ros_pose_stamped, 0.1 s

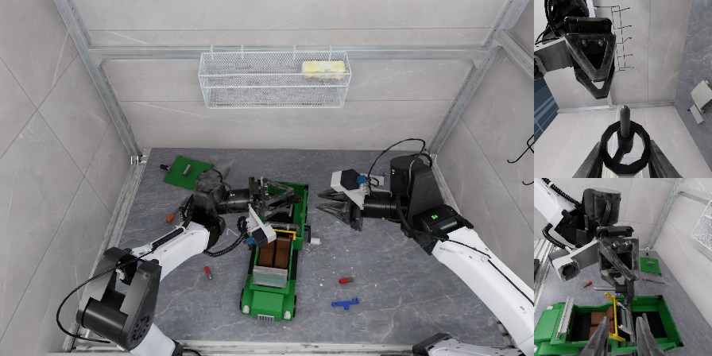R 284 -54 334, 29 91 -29, 95 -24 20, 26. L 318 17 304, 8 -100 4, 10 -3 -99, 41. Camera -111 65 899, 63 0 -78, 0 -100 0
right_pose: {position: {x: 0.2837, y: -0.0538, z: 0.3336}, orientation: {x: -0.596, y: -0.538, z: -0.515, w: 0.300}}
right_gripper: {position: 0.0259}
left_pose: {position: {x: 0.3179, y: 0.0168, z: 0.3037}, orientation: {x: 0.004, y: 0.692, z: -0.719, w: 0.062}}
left_gripper: {position: 0.0410}

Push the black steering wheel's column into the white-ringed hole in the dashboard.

right_pose: {position: {x: 0.2834, y: -0.0537, z: 0.3337}, orientation: {x: -0.595, y: -0.539, z: -0.515, w: 0.301}}
right_gripper: {position: 0.0251}
left_pose: {position: {x: 0.3060, y: 0.0098, z: 0.3198}, orientation: {x: 0.060, y: 0.676, z: -0.731, w: 0.072}}
left_gripper: {position: 0.0000}
